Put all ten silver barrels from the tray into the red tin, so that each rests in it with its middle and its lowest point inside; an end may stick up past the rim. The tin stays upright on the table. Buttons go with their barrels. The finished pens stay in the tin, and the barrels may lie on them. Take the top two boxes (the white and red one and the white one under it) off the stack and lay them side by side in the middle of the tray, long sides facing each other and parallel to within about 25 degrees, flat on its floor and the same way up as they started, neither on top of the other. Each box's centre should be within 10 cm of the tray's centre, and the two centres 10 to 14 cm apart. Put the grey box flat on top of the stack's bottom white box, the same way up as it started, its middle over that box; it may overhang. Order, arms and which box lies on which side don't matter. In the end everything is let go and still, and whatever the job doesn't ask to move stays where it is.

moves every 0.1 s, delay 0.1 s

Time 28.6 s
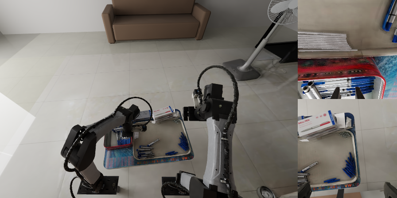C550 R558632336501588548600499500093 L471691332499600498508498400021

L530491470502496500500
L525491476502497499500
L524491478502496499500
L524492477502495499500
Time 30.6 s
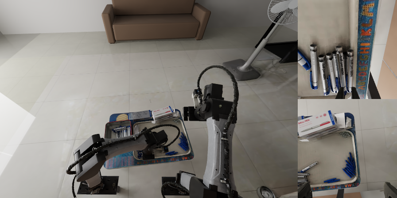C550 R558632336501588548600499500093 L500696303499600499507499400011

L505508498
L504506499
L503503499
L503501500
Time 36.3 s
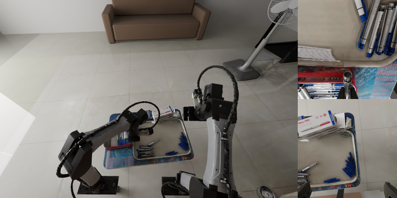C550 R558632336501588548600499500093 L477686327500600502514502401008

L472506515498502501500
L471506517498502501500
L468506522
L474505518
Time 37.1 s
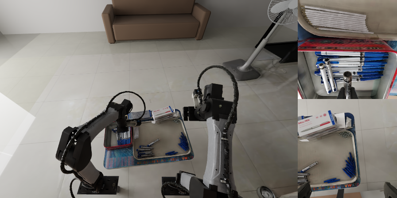C550 R558632336501588548600499500093 L459686340499600501517501401008

L491522510
L498524508
L499524505
L499524502
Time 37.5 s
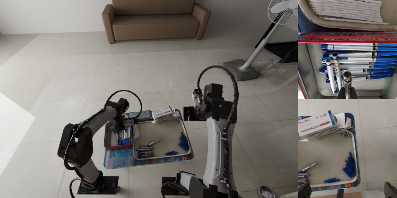C550 R558632336501588548600499500093 L456689343499600502515502401008

L497524500
L497522500
L498522499
L499522499497499500500
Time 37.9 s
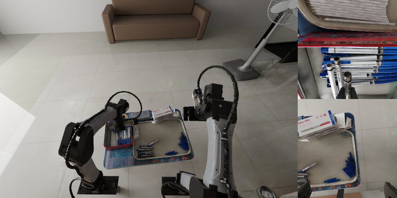C550 R558632336501588548600499500093 L456692344500600502515502401008

L499522498497499500500
L499520497497499500500
L499518497497499500514
L499515497497499500513
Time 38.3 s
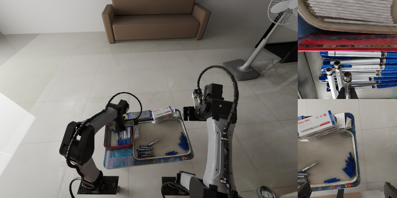C550 R558632336501588548600499500093 L456694344500600502515502401013

L499515497497499500508
L499515496496499500500
L499515496496499500500
L499512496497499500500
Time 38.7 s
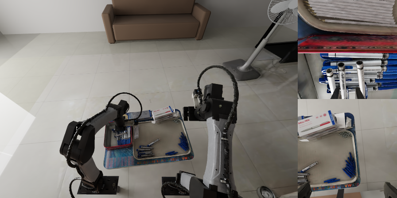C550 R558632336501588548600499500093 L456696344499600501515501401021

L499507497
L500502499
hold
hold
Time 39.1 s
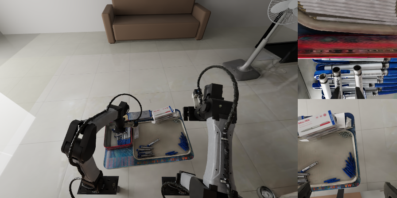C550 R558632336501588548600499500093 L455698344499600500515500401021

hold
hold
hold
L504486497
L507472495
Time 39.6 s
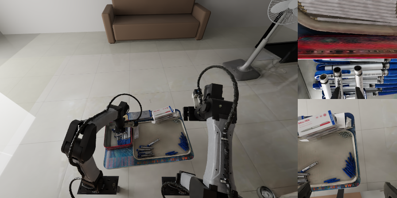C550 R558632336501588548600499500093 L455698343499600500515500401021

L517468488
L526466484501501500500
L534474476
L536482473
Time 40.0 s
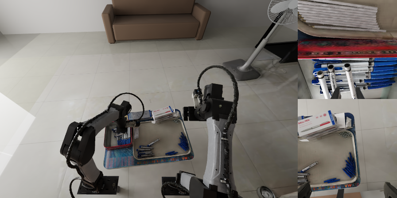C550 R558632336501588548600499500093 L462692339499600499512499401021

L536488472
L535491471
L534493469500497500500
L533493470500497500500
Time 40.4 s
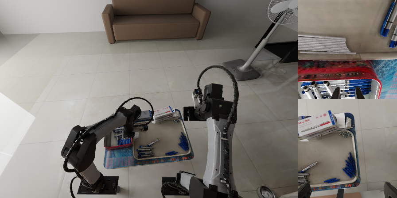C550 R558632336501588548600499500093 L474691330499600499510499401021

L534493471501496500500
L534493471501496500500
L534493471501496500500
L522493481501496499500
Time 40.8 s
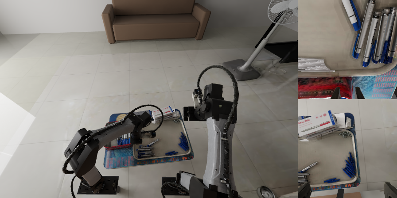C550 R558632336501588548600499500093 L486691320498600499509499400021

L522493482501496499500
L526493482501496499500
L528494482501497500500
L530498482
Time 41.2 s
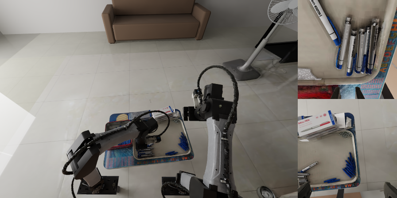C550 R558632336501588548600499500093 L493690313499600499510499400021

L525503486501497500500
L521506488501497501500
L516503494502497500500
L514505499502498499495
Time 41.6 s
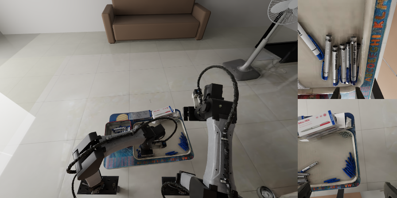C550 R558632336501588548600499500093 L498693307497600498510498401021

L511506503503498498495
L510507503503499498494
L509509501
L506510499
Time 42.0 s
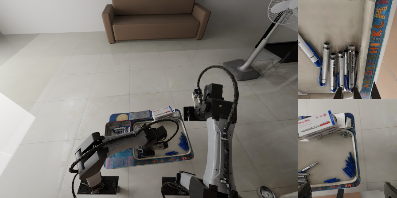C550 R558632336501588548600499500093 L501694308499600499512499401014

L505511498
L505511499
L505509499
L504507500
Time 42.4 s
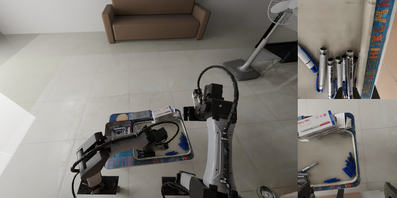C550 R558632336501588548600499500093 L501697307499600499511499401014

L503504500
L503503500
L502502500
L502502500
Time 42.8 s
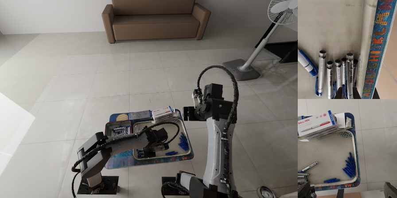C550 R558632336501588548600499500093 L502698307500600500512500401014

hold
hold
hold
hold
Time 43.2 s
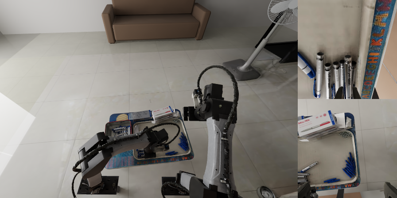C550 R558632336501588548600499500093 L502698306499600499512500401014

hold
L502501501
L504503500
L506508501
L507511501
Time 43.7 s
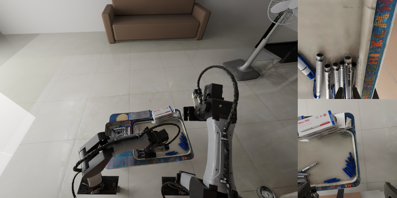C550 R558632336501588548600499500093 L503699306499600500511500401014

L505513502
L503513502
L501511501
L500510500
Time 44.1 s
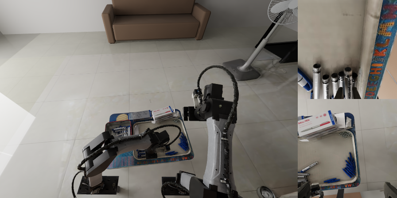C550 R558632336501588548600499500093 L504703307499600500512500401014

L500507500
L499505500
L499504500
L499504500
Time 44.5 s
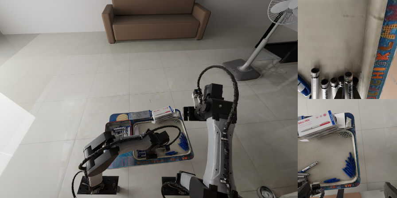C550 R558632336501588548600499500093 L504704307499600500512500401014

L499504500500500500495
L499504500500500500495
L499504499499500500495
L498504500500499500495
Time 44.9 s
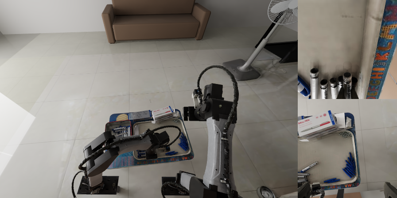C550 R558632336501588548600499500093 L504704307500600500511500401008

L498504500500499500495
L498503500500500501495
L496486500499500501507
L495469501
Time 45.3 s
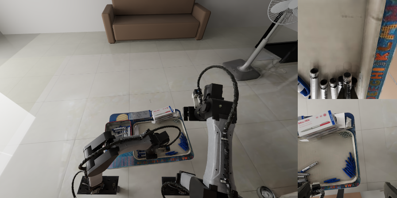C550 R558632336501588548600499500093 L504704306500600500512500401008

L488459506
L481450510
L483458509
L488469504
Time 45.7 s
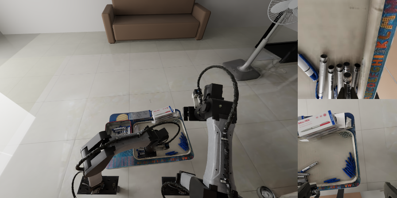C550 R558632336501588548600499500093 L501696309499600500514500401008

L495480499
L497485498
L499485499
L500485500
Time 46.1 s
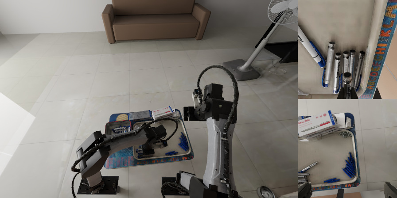C550 R558632336501588548600499500093 L499695309497600499513499401008

L501485501
L501488501
L501493500
hold
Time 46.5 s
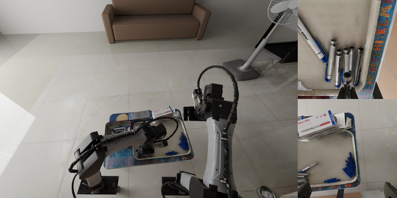C550 R558632336501588548600499500093 L499691310499600500512500401008

hold
hold
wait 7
L488498508
L476495516
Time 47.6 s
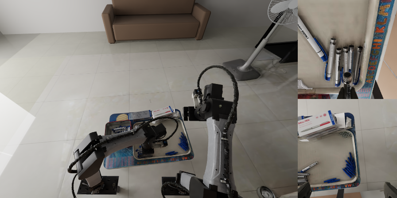C550 R558632336501588548600499500093 L499691310499600500511500401008

L465493522500499500500
L458492523
L456494518
L456496516499503502500
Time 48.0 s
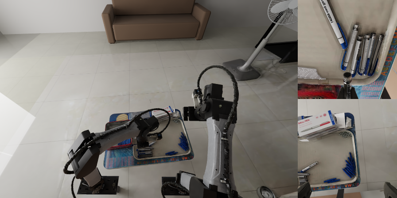C550 R558632336501588548600499500093 L489688320501600502516501401008

L456499515498503502500
L456501515498503502500
L456502515498503502500
L457503515498504502500
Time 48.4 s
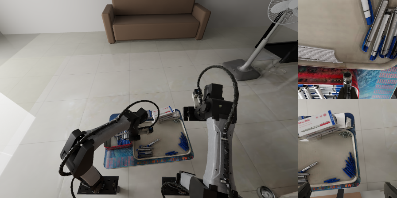C550 R558632336501588548600499500093 L477687329501600502518501402008

L458502515498504502500
L458502515498504502500
L460505514498504502500
L465507513498504501500
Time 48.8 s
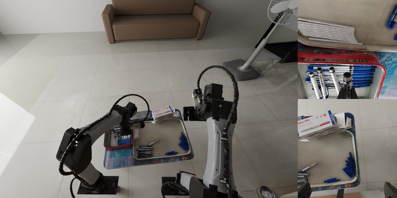C550 R558632336501588548600499500093 L464687336500600501519501402008

L474508511498504501500
L484515507498504501500
L492520505498503501500
L495521503
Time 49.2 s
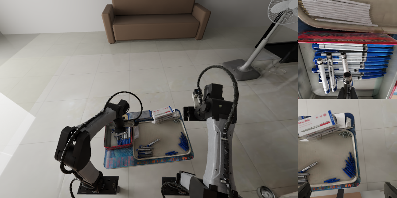C550 R558632336501588548600499500093 L457688340500600501517501401008

L495522501
L494522498
L494521498
L495518497
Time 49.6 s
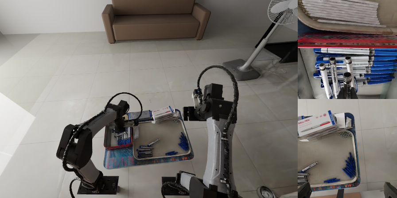C550 R558632336501588548600499500093 L457692341500600501516501401008

L496517497
L496518496
L496518495
L496517494497500501500
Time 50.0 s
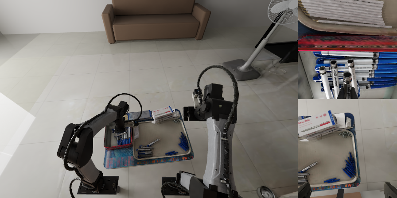C550 R558632336501588548600499500093 L457694342500600502516502401008

L496514494497500501514
L496512494497500501513
L496511494497500501508
L496511494497500501500
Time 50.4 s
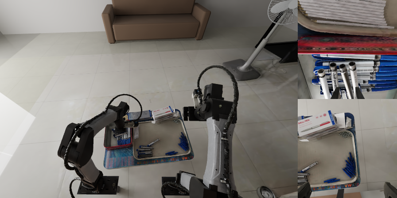C550 R558632336501588548600499500093 L457695342501600502516502401021

L496511493497500501500
L497509494497500501500
L498505497
hold
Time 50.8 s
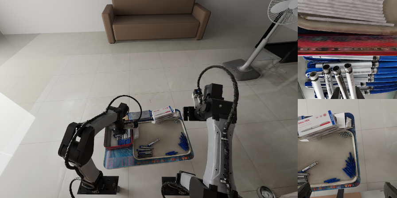C550 R558632336501588548600499500093 L456698340500600500516500401021

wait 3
L504486499500497500500
L507472498500494500500
L520469496500491500500
L532469496501489500500
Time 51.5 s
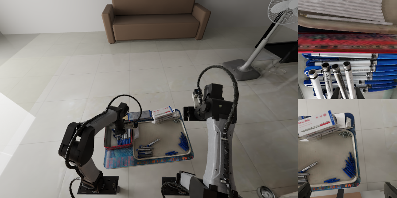C550 R558632336501588548600499500093 L457695340499600499519499402021

L541477491501490500500
L543484489500489500500
L543489490500488500500
L529493495500489500500
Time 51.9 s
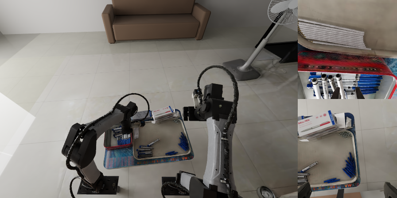C550 R558632336501588548600499500093 L471690337500600500524500403021

L530495496499489501506
L534495495499489501506
L542494495500489500500
L533494494501492500500
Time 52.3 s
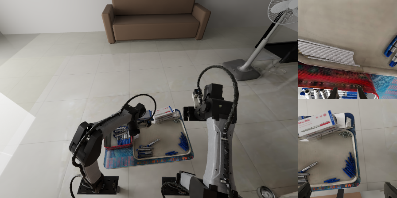C550 R558632336501588548600499500093 L482690335499600500530500405026

L531494494500491500500
L533494495500489500500
L542494495500489500500
L533495494500492500500
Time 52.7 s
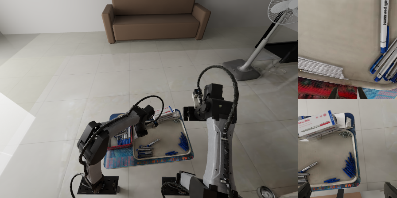C550 R558632336501588548600499500093 L492690334499600500535500407026

L532496493500491500505
L533496493500489501505
L531496495500489500500
L531502494500490500500
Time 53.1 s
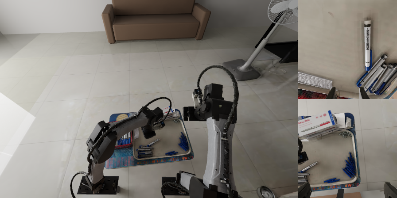C550 R558632336501588548600499500093 L503691332500600500541500409031

L524506493500491501500
L522508496500491501500
L516505498500493500500
L512504499501495499495
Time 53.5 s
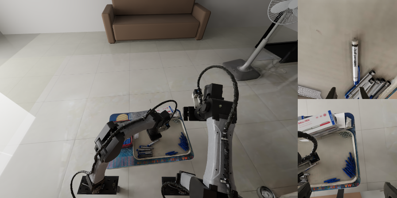C550 R558632336501588548600499500093 L509695329498600499546500411031

L509504501502496499495
L509506502502497499494
L509509501
L507510499
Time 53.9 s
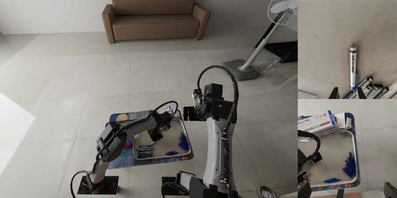C550 R558632336501588548600499500093 L510696329498600499548500412023

L506510499
L506510499
L505510499
L505508499
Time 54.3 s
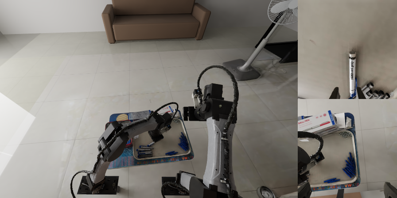C550 R558632336501588548600499500093 L511699329499600500548500412023

L503505498
L503502499
L503502498
L503501498
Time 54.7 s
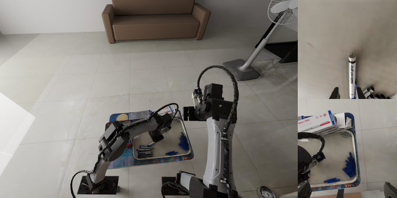C550 R558632336501588548600499500093 L511700329499600500548500412023

L503501498
L502501499
hold
hold
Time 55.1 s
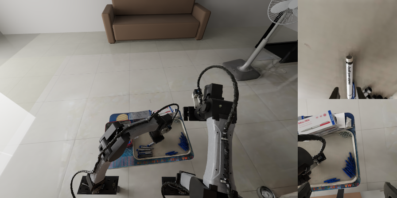C550 R558632336501588548600499500093 L512700329499600500549500413023

hold
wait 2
L502501501
L504503502
L506509503
